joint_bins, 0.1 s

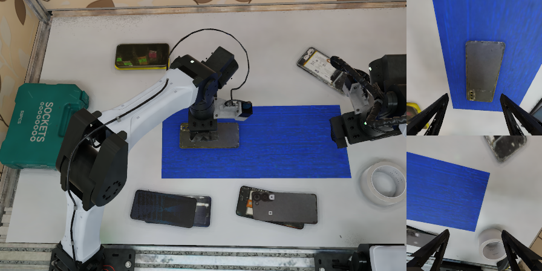R joints 1 87 63 -56 -1 -13, 298 -300 109, 19 2 -98, 23 -97 2, 92. L joints -38 124 101 -63 -1 50, 344 46 62, 6 -2 -100, -100 -4 -6, 91. Camera -1 -5 847, 36 7 -93, 2 -100 -6

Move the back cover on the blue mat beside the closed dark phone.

126 128 128 128 128 127 250 128 129 126 129 129 129 240
